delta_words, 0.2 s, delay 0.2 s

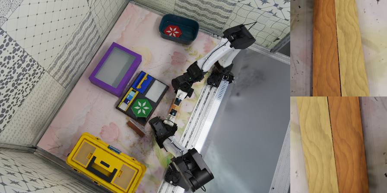R 201 1175 369, -19 92 -35, -88 0 47, 9. L 140 1175 237, 31 73 61, 90 -1 -44, 3. Camera 1189, 0 95 31, 100 0 0

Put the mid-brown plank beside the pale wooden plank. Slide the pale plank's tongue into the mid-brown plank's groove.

R right 2 up 42 away 4 tipnear 2 ccw 2 tipleft 1 open 40 L left 25 up 40 near 27 tipnear 2 ccw 9 open 40
